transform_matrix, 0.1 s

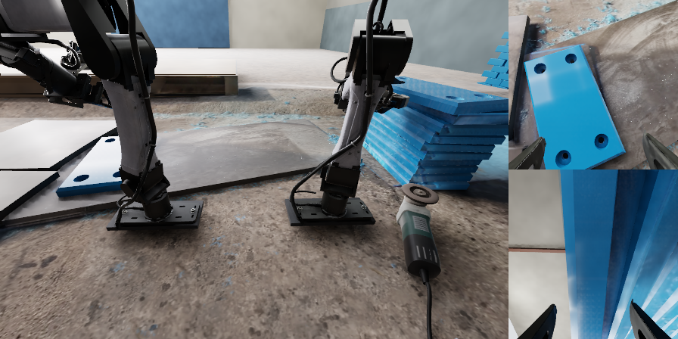R 295 -506 250, 11 -99 -2, -3 1 -100, 68. L 204 424 241, 67 -13 -73, -16 -99 3, 91. Camera -416 4 419, 84 -4 -54, -4 -100 1
right matrix: -0.993 -0.029 0.114 0.295 -0.115 0.013 -0.993 -0.506 0.028 -0.999 -0.016 0.250; gripper: 0.068
left matrix: 0.721 -0.164 0.673 0.204 -0.102 -0.986 -0.131 0.424 0.685 0.026 -0.728 0.241; gripper: 0.091

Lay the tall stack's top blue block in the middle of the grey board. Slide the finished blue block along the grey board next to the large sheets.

right matrix: -0.990 -0.018 0.139 0.305 -0.139 0.006 -0.990 -0.528 0.017 -1.000 -0.009 0.255; gripper: 0.069
left matrix: 0.718 -0.189 0.670 0.205 -0.126 -0.982 -0.142 0.422 0.685 0.018 -0.728 0.239; gripper: 0.092
